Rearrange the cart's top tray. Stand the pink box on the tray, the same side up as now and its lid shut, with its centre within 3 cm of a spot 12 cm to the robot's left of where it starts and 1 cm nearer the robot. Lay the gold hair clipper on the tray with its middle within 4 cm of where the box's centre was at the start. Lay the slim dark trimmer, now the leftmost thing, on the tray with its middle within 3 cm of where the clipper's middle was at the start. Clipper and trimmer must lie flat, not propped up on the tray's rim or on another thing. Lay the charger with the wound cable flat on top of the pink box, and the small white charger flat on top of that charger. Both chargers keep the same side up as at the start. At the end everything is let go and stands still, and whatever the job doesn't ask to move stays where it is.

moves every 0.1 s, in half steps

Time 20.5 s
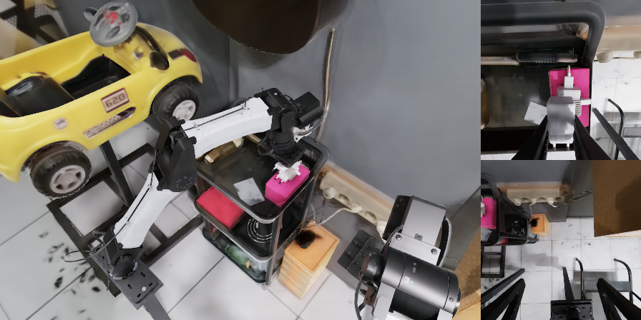C551 R563644304532588534573500432095 L532686397516597518572501430031

L516530484497506502490
L511528487498504504490
L509522491
L505522496
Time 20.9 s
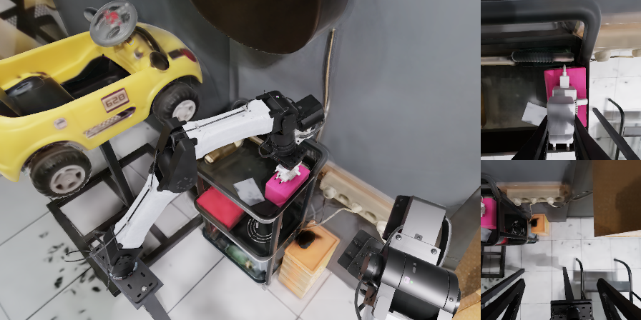C551 R563644304532588534573500432095 L533686395516597518571501430031

L506522498
L505522496
L503522498498502504540
L503522498498502504540
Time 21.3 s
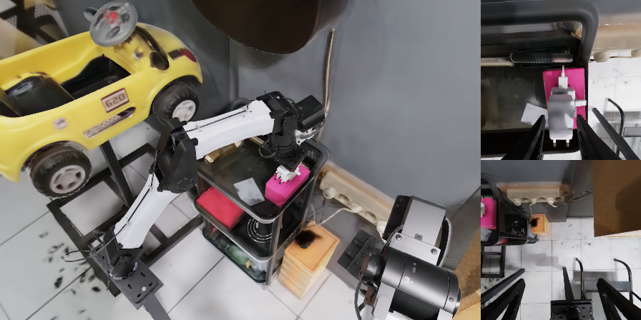C551 R563644304532588534573500432095 L534687395517597518571501429056

L500520500498500504540
L499514498497500502522
L497506500498500501514
hold
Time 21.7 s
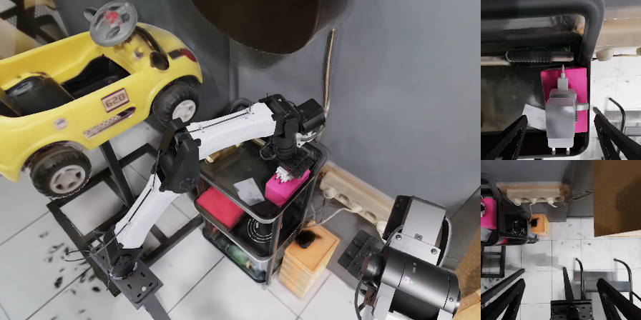C551 R563644304532588534573500432095 L534689395515597517571501429090

hold
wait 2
L511520495500492500500
L525542490501482502500
L525558487500484503500
